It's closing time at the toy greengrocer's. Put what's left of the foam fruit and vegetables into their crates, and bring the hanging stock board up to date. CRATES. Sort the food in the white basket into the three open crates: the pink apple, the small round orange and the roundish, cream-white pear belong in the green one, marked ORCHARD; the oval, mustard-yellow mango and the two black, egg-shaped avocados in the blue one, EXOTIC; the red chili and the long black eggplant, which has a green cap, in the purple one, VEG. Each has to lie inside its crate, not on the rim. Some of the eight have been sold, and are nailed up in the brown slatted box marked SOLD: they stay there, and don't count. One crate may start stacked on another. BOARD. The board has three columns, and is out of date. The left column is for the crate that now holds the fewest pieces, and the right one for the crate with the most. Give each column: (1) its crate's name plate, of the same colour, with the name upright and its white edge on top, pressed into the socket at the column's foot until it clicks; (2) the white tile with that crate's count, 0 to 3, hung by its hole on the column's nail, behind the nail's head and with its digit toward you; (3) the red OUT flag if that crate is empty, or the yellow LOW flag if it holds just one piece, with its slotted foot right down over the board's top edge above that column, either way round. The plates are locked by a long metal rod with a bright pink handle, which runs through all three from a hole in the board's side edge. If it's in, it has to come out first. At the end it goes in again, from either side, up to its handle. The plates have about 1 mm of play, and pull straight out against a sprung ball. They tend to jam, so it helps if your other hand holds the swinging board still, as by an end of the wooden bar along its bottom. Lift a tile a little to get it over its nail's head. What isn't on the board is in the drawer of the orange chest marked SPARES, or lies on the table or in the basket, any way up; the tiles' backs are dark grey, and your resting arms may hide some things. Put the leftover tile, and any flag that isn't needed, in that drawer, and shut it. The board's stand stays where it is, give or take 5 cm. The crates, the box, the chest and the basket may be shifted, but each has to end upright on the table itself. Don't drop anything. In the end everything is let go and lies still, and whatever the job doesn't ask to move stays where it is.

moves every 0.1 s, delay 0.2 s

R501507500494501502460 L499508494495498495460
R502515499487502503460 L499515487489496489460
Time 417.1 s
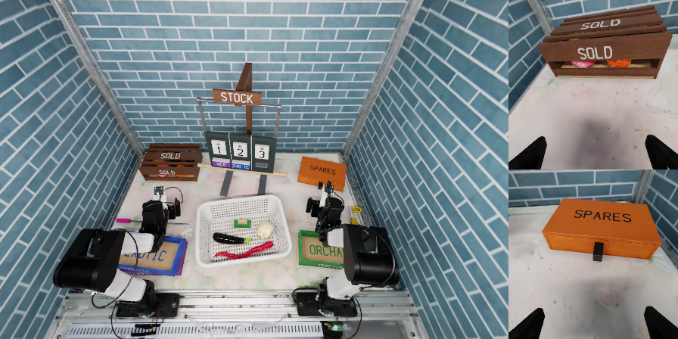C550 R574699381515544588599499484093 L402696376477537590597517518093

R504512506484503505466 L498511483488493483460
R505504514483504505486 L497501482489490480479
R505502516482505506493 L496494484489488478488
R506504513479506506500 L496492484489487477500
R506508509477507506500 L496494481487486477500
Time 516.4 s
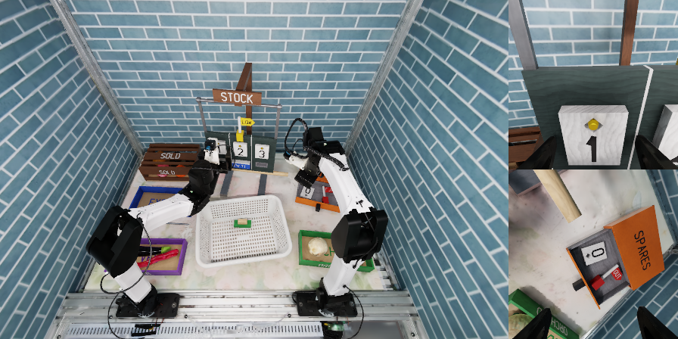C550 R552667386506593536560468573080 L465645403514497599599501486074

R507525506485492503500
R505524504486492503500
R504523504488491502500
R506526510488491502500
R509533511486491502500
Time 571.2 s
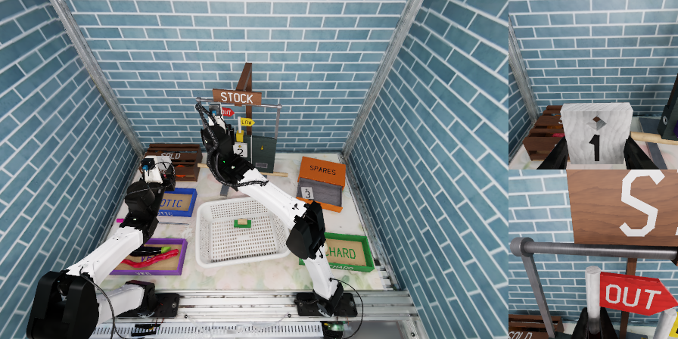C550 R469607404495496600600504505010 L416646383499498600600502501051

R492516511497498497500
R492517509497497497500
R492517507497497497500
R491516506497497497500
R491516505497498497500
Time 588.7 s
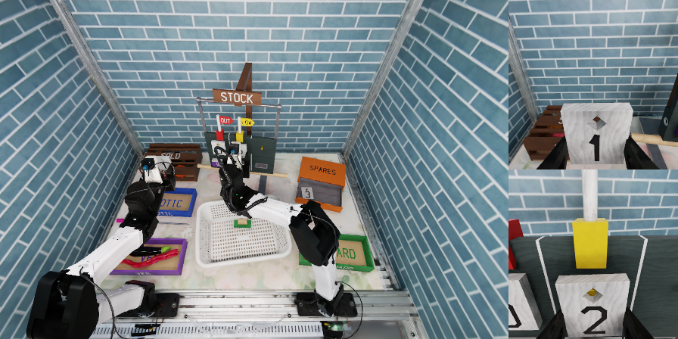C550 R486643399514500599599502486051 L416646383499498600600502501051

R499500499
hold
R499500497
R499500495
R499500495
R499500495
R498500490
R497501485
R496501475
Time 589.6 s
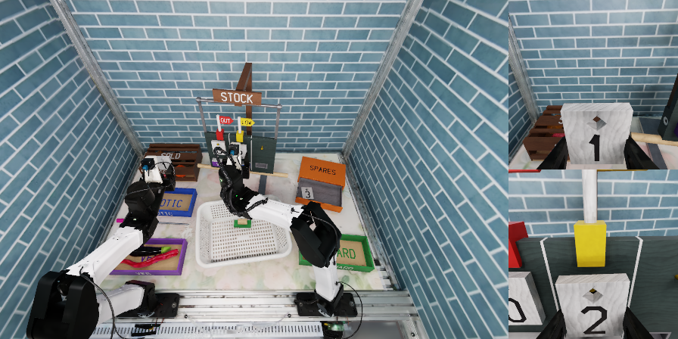C550 R486642397514500599599502486051 L416646383499498600600502501051

R495499468
R512500474501500501490
R529500484
R536501493502500502490
R539500501502501502490
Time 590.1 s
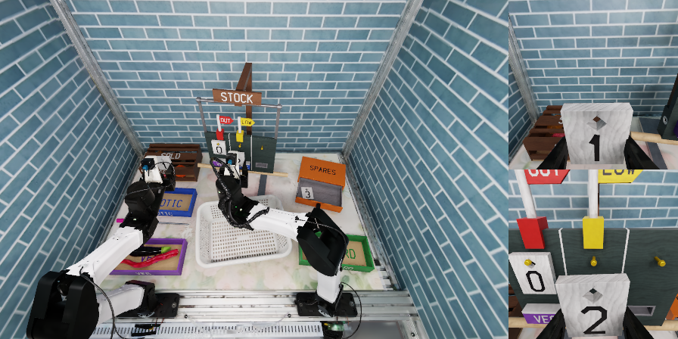C550 R485642386512500599599501488051 L416646383499498600600502501051

R535502505501501501490
R530506505
R524507505500500500490
R515507505
R507505510
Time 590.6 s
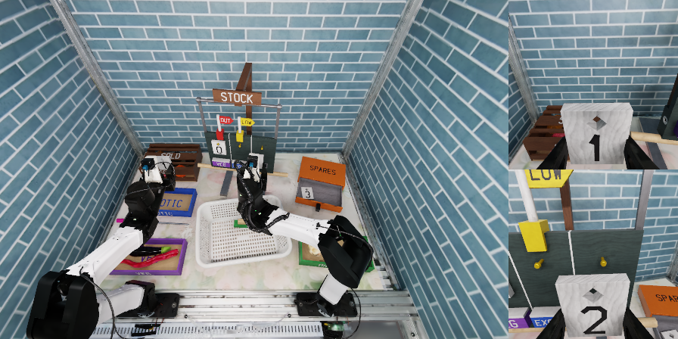C550 R502642384517499599599503483051 L416646383499498600600502501051

R502504514
R500504516
R498504514
R496504514
R494504515
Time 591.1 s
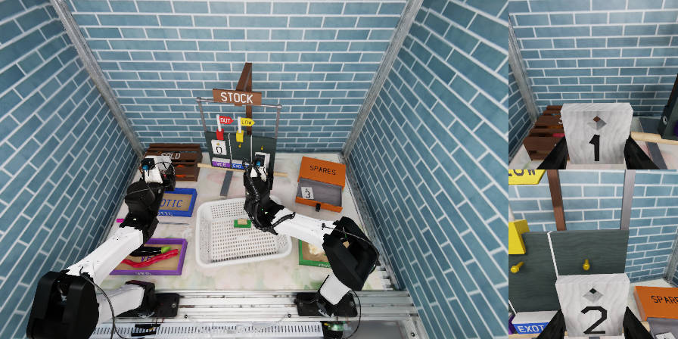C550 R507642386517499598598503483051 L416646383499498600600502501051

R495504517
R495504519
R494507518
R493508515
R493508512
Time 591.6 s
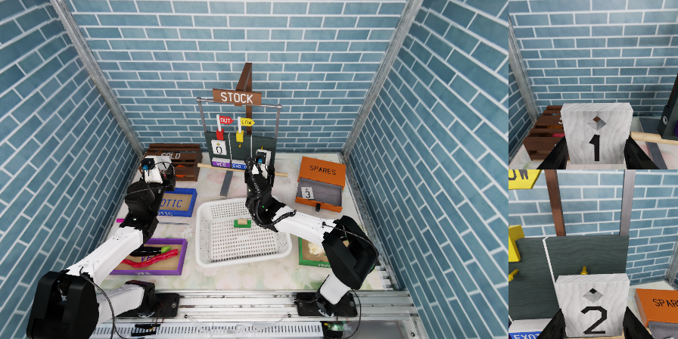C550 R508641388517498599598504483051 L416646383499498600600502501051

R493507510
R493507510
R495507509
R497505505
R499501502
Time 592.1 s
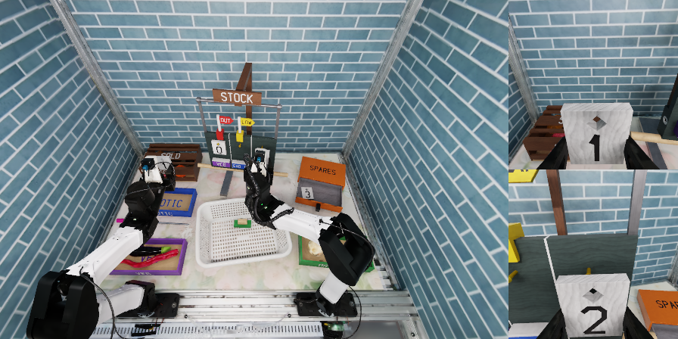C550 R506642391516499599599504484051 L416646383499498600600502501051

R499498500
hold
hold
hold
hold
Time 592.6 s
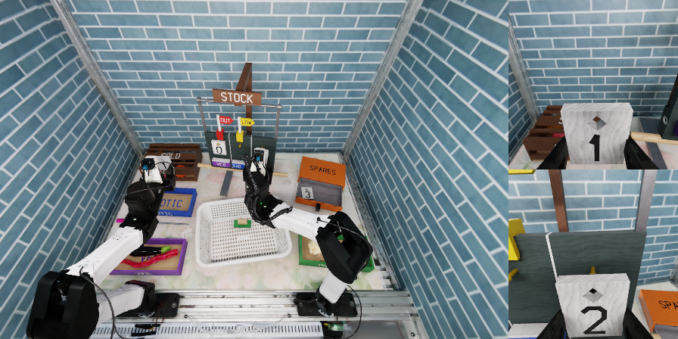C550 R506643392515499599599504485051 L416646383499498600600502501051

R500501503
R501501505
R501501508
R502501509
R502501510
R502501510
R501501507
R501501507
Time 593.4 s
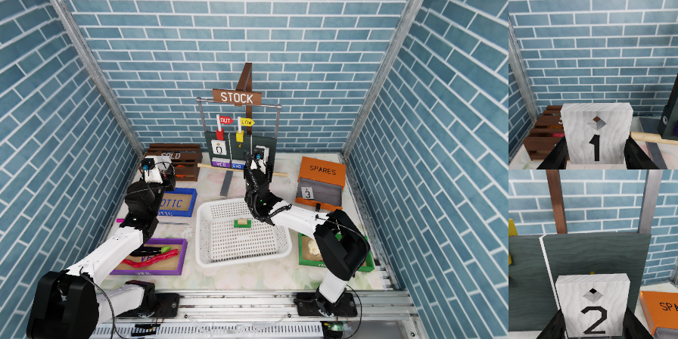C550 R506643395516499599599504484051 L416646383499498600600502501051

R501501507
R501501506
R501501507
R501501508
R501501507
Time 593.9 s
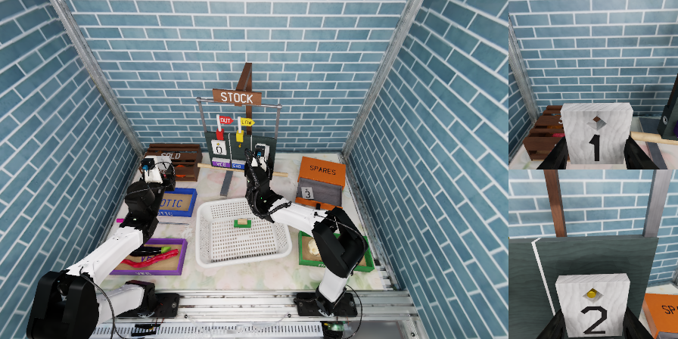C550 R507643397516499599599504484051 L416646383499498600600502501051

R501502505
R500502502
R500502501
R500502501
R500503501
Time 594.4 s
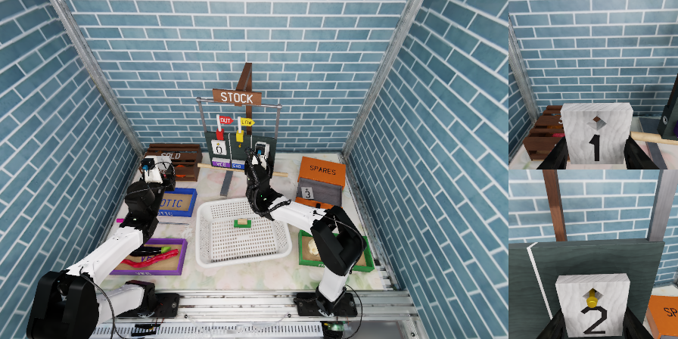C550 R507643399516499599599504484051 L416646383499498600600502501051

R501503501
R501502501
hold
hold
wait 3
R500500500500500500514
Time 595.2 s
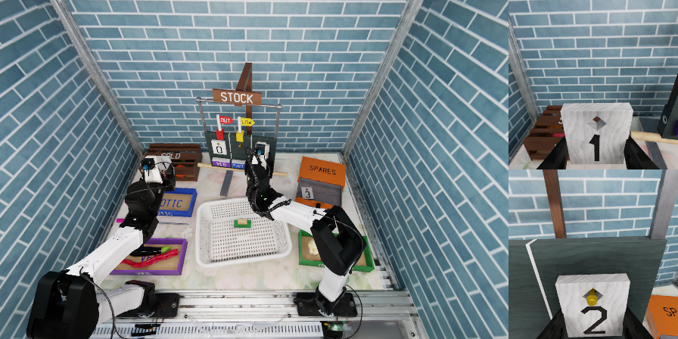C550 R507643399516500599599503484051 L416646383499498600600502501051

R500500500500500500514
R500500500500500500513
hold
hold
hold
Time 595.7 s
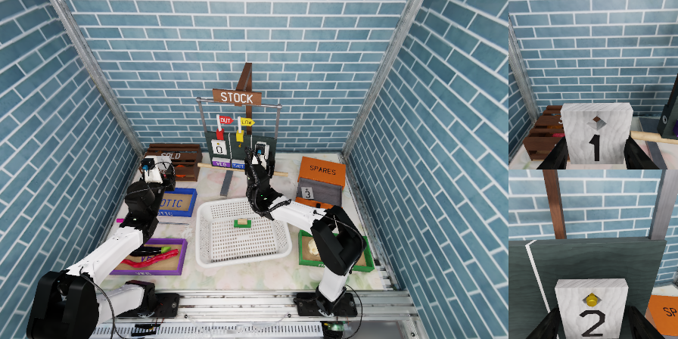C550 R507643399516499599599504484064 L416646383499498600600502501051

R497500489 L509499501
R495500479 L519499501
R494500473 L532498502499502500490
R496499468 L541497503500503500490
R500494470 L538493504500502500490
R511501473499500499500 L533493503501501500490
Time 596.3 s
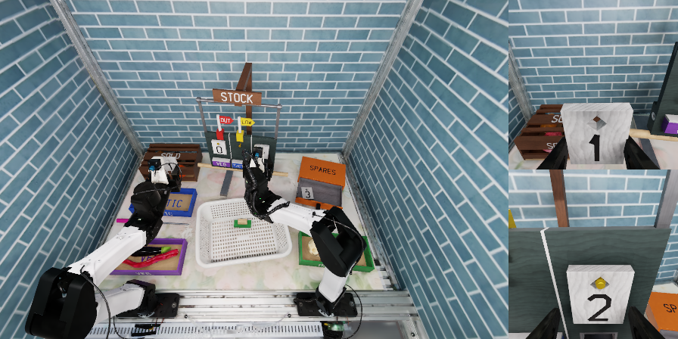C550 R504645396514501599599502486064 L423647382502499600600502498051

R519511475495499496500 L528492503501500500490
R524520475491497494500 L528493502501500500490
R523523476489496493500 L529492502501500500490
R527527479488495493500 L533491502501501500490
R532532482486496493500 L535491502
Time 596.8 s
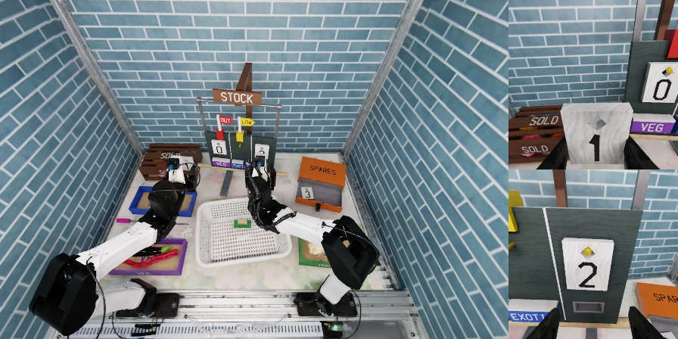C550 R508648387512505599599498488064 L438647383507501600600503493051

R536535483485496493500 L538492502501501500490
R525527487488497495500 L526494502
R524527486488497496500 L525494502
R525530486487497497500 L528492501502499500490
R534535483485498497500 L538491501
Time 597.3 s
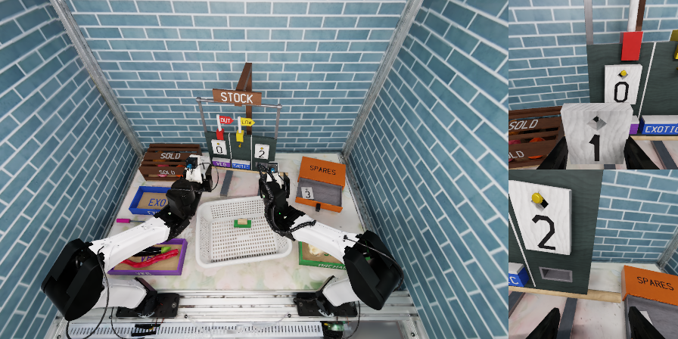C550 R520657383510519598599489492064 L452647383511501599599503489051

R525526485489498499500 L529492500
R524527485488498500500 L528492501502499500490
R525529484487499501500 L530492502
R534535482485500501500 L538492503502500499490
R524527484488500501500 L530494501
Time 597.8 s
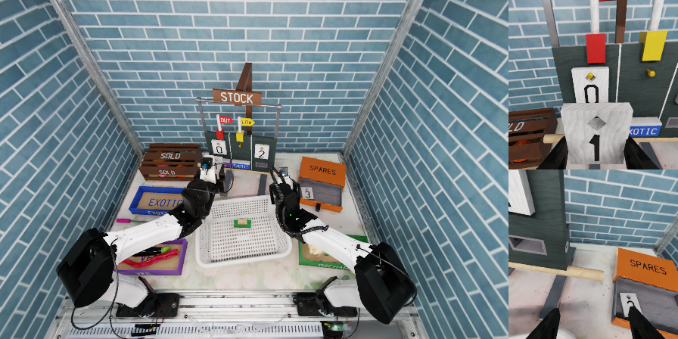C550 R530666380510532594599487494064 L464646383513501599599504487051

R523528483488500502500 L528495505
R524529482487501503500 L530494510
R533533480485503503500 L539493513502500499490
R535534479484505505500 L530497513
R534536478483505506500 L515498514
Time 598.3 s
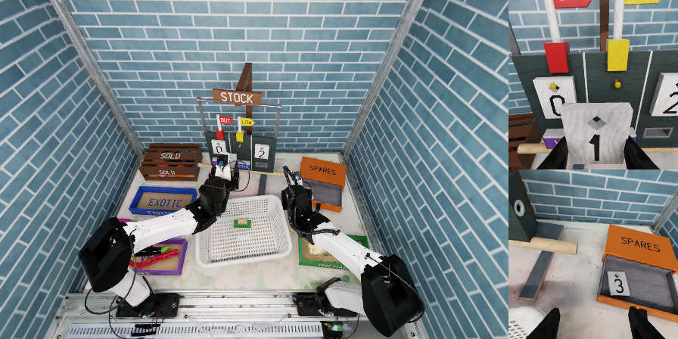C550 R542674376512546588599489493064 L478645386514500599599503486051

R529534478484504506500 L504497514
R529535478484505508500 L502496516
R529534479485506510500 L501497519
R522528482488505508500 L503499516
R519529485489505507500 L504500510
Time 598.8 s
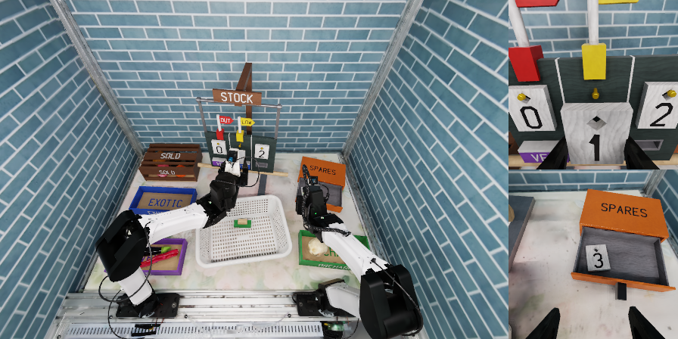C550 R557684372516562577599494484064 L483644390514499599599503486051

R515530487489505506500 L505501505
R517531488489505505500 L504500504
R516529488490505504500 L504500504
R512523490492504503500 L504500504
R507519491494502502500 L504501504
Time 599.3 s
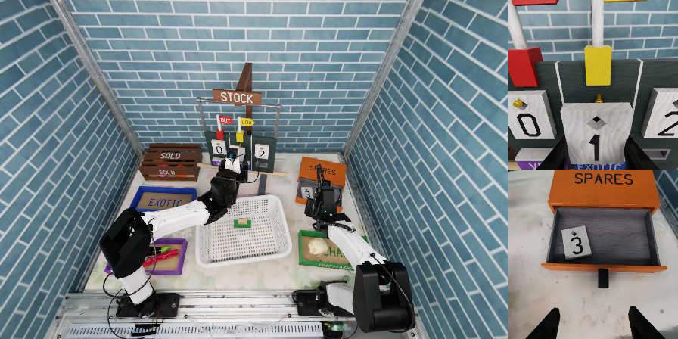C550 R567692370518572567597500474064 L483644393513498599599502487051

R503517494495501501500 L503502503
R501516496497500501500 L501503502
R501516498 L500502501
R501514500
R501513502
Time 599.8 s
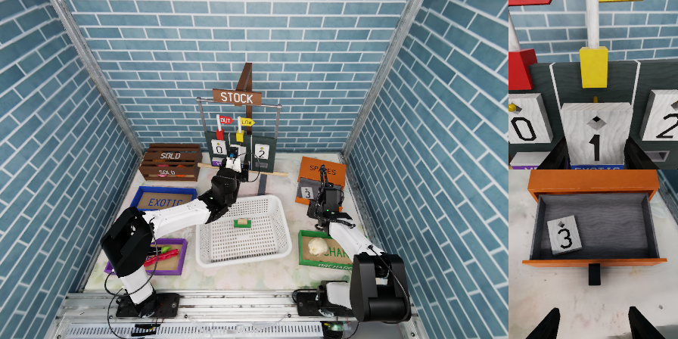C550 R570697369518576563596501471064 L484644394514498599599503486051

R501513502
R501511500
R500508498
R500506496
R500506495
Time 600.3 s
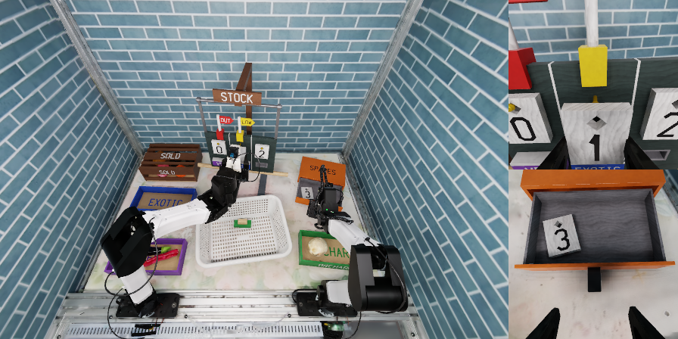C550 R570700371518576562596502471064 L484644394515499599599504485051

R500507495
R500507494
R500505495
R500502498
hold
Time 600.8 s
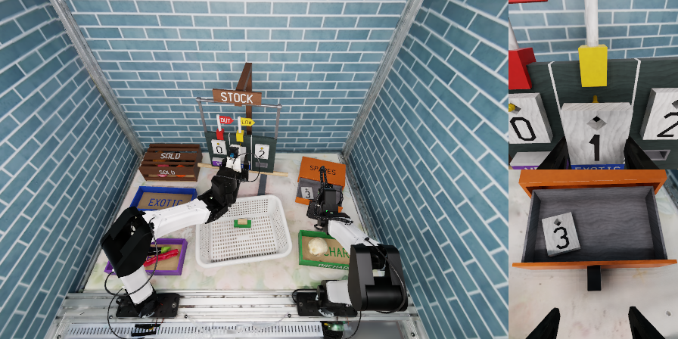C550 R570701370518576562596502471064 L484644394515499599599504485051

R500498501
hold
hold
hold
R502506505500500500486 L500500502
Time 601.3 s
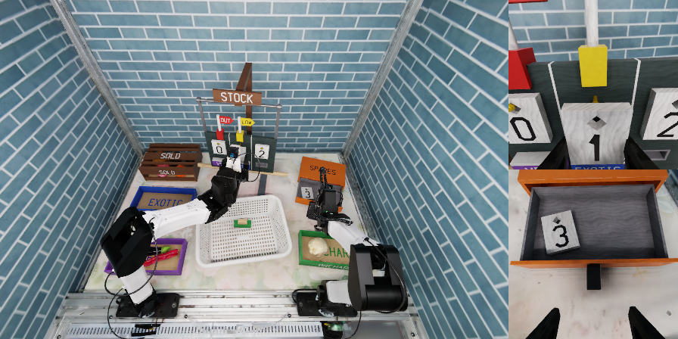C550 R570701370518576562596501471064 L484644394515499599599504485051

R503512510500500500486 L501500504499500499490
R504518515499500500492 L501500506
R504522517 L501502507497500498490
R505520520 L502504508497501499490
R505516524 L503505509
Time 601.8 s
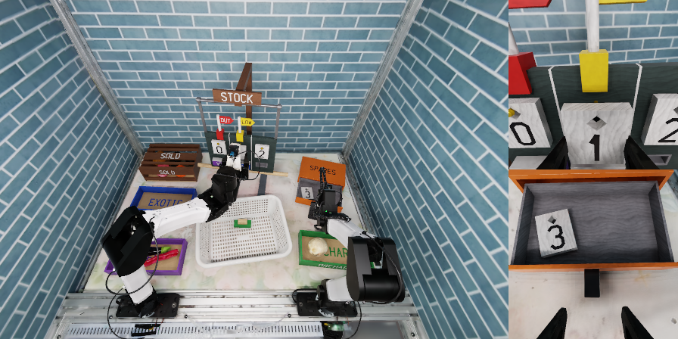C550 R571706372518577561596501471051 L484643395514499599599503486051

R505507528504500500500 L503506509
R505498532505500500500 L503506509
R507491540505500500500 L503505510
R509491545504499499500 L503505510
R510495546 L503504507
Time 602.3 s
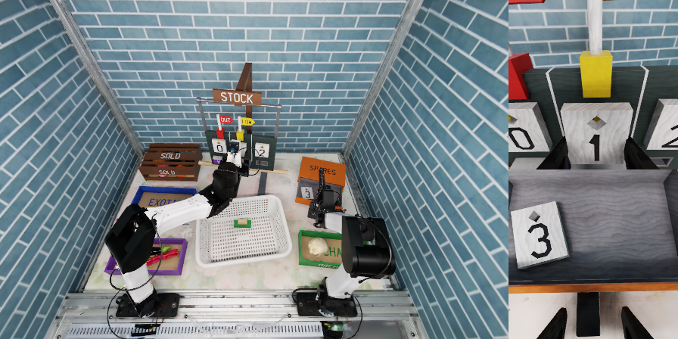C550 R573713378518578560596500470051 L484643398514500599599503486051

R510496545 L503504504
R510497544 L502504501
R510497542 L502504501
R506499530 L502504501
R505500525 L502504501
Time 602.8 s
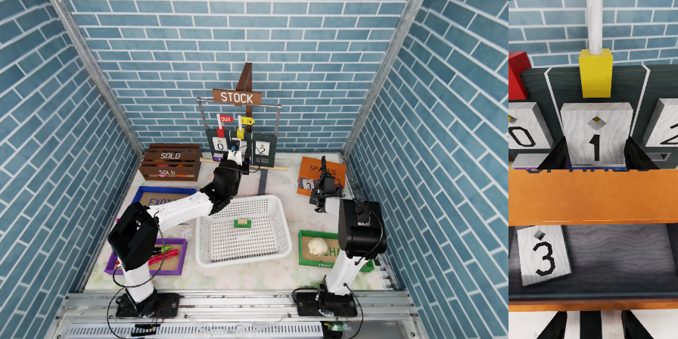C550 R578711394519576562596500471051 L485643400514500599599503486051

R504502521 L502504501
R505502523 L501503501
R504502520
R503502516
R503502514
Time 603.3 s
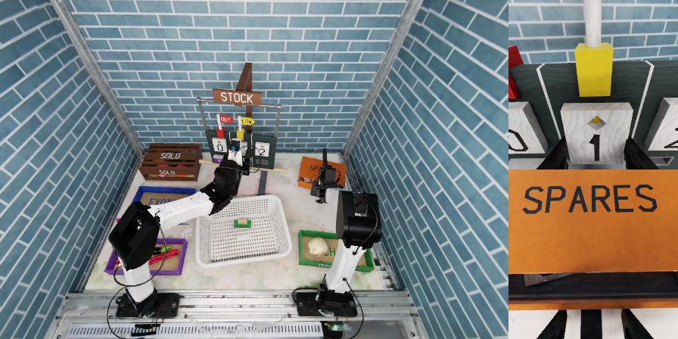C550 R580711404519575563596500471051 L485645401515501599599502485051

R502503513
R502502513
R502502513
R502503513
R502502511
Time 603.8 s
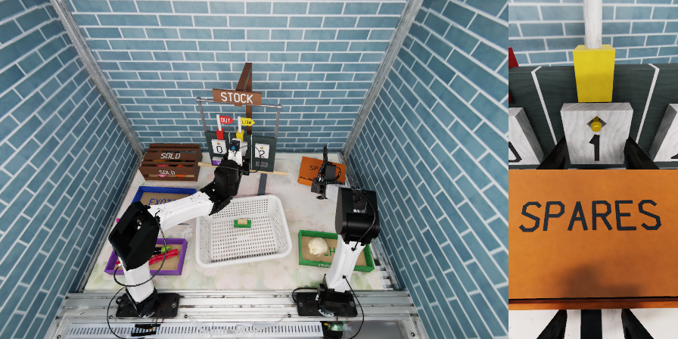C550 R581711408519576563596500471051 L485645401515501599599502485051

R501503508
R500503505
R500503505
R500503505
R500503505
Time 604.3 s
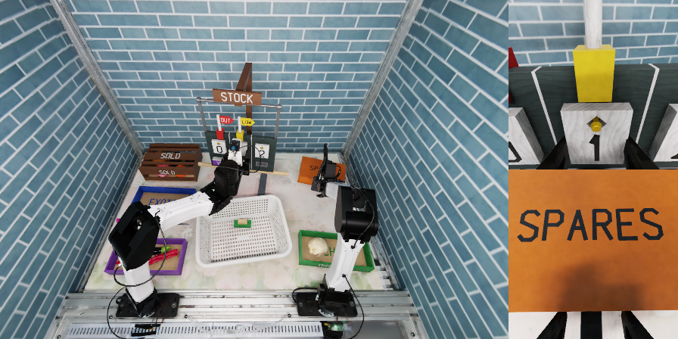C550 R582711410519576563596500471051 L485645401515501599599502485051

R500502504
R500500504
R500498504
R500498504
R500497504
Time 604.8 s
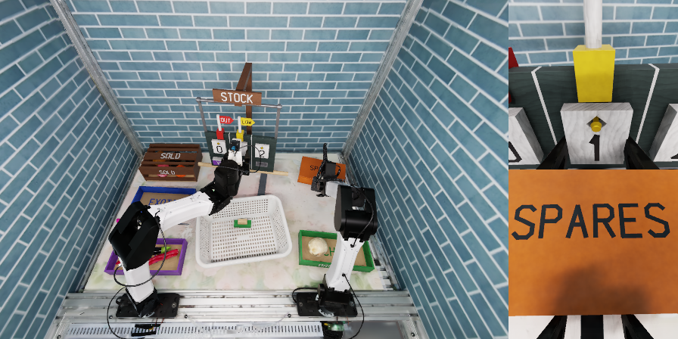C550 R582712410518577561596500471051 L485645401515501599599502485051

R500497503
R500497503
R500497503
R500497503
R500498503
R500498502
R500497503502500500526 L500499499501500499514
R500497502501500500526 L500499499501500499514
R501498502501501500515 L500499499501499499513
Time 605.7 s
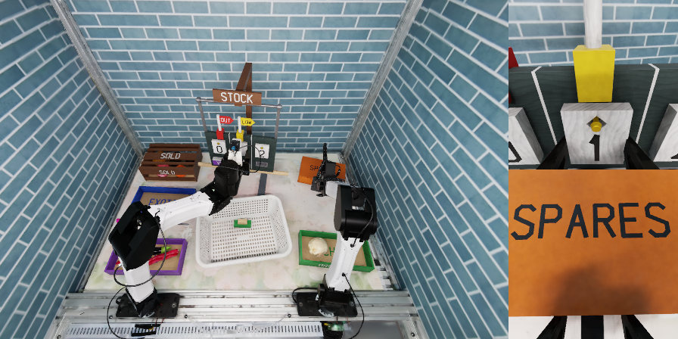C550 R582712411518577561596500472056 L485645401515501599599502485051

R502499500 L499500500
R502499500
R502499500
R498488492 L499502490499500501500
R494478483 L499503479
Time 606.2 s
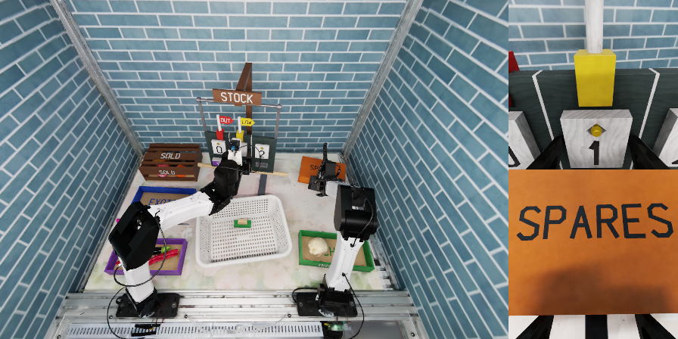C550 R581712411517577562596501472076 L485644401515500599599501485064

R492468475 L497503470
R491460466 L496501465
R487469464498503505500 L493499472500500494500
R482486464495506510500 L490501481499500488500
R478501464492508514500 L489505488498500484500
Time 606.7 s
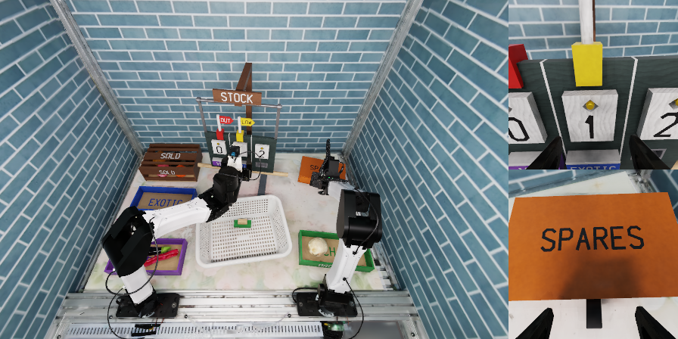C550 R582700409519572567596502471076 L485644393516501599599502484064

R476507463491508517500 L490507489497500482500
R472501463493510521500 L488509490497500478500
R470494464496511523500 L485510491497499475500
R467490466497512526500 L484512492496500472500
R466492467497513527500 L484512493496500471500
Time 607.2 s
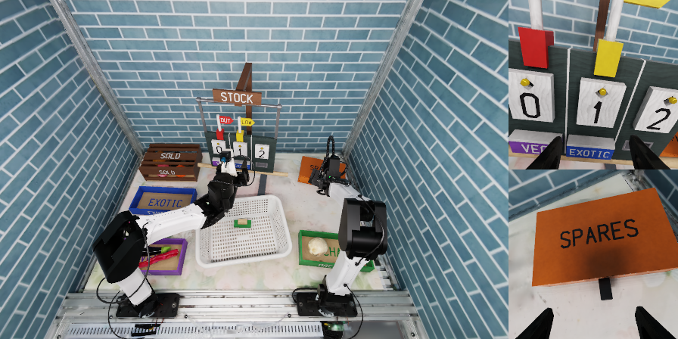C550 R577693404515572568591517462076 L482646389516500599597482485064

R467496468495513528500 L484512494496500470500
R467499467494513528500 L483512496496500470500
R467499467493513528500 L483512497496500470500
R468499467493513528500 L484513497496501470500
R468498468493512529500 L485512496497502470500
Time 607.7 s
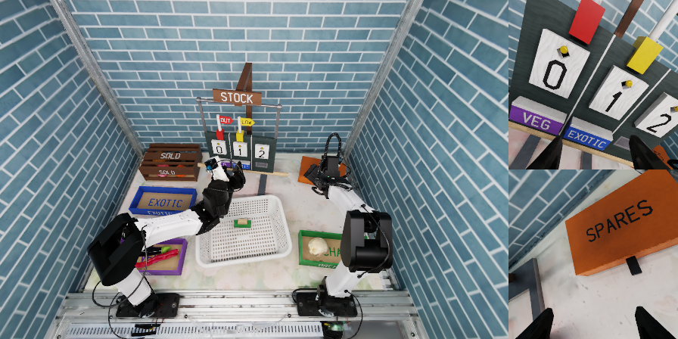C550 R568683400505570572575545451076 L478651386514499599586450488064

R469499468492512529500 L486513496497502470500
R469499468491511529500 L486513496496502470500
R468500468490511529500 L487512496496503470500
R468500468490511528500 L486512496496503470500
R469499468489511528500 L486513497496503470500
